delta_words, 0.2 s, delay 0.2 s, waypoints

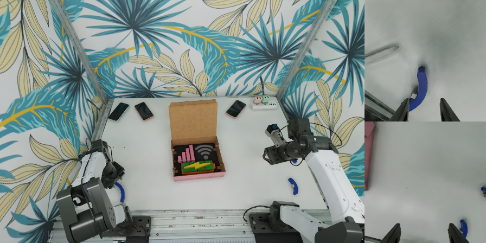R 366 688 362, -10 93 36, 96 -1 27, 56. L -312 804 295, 0 100 -1, 57 1 82, 37. Camera 859, -1 78 62, 100 2 0

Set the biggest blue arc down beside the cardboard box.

R left 4 up 1 away 5 tipaway 2 tipleft 1 open 1 L left 1 down 3 tipaway 1 cw 1 open 1
